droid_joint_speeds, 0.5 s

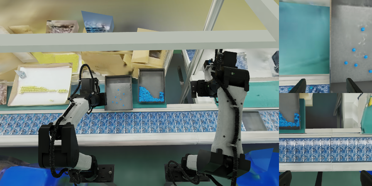R joints -14 78 97 -84 -5 -12, 273 -281 284, 44 -1 -90, -1 -100 1, 94. L joints 0 83 52 -25 6 -5, 362 214 89, 55 -10 -83, 2 -99 14, 56. Camera -134 -6 866, 57 0 -82, -1 -100 -1

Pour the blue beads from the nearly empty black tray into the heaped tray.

[0.00, 0.00, 0.00, 0.00, 0.00, 0.00, 0.00, -0.01, 0.05, -0.04, 0.08, 0.00, -0.01, 0.45]
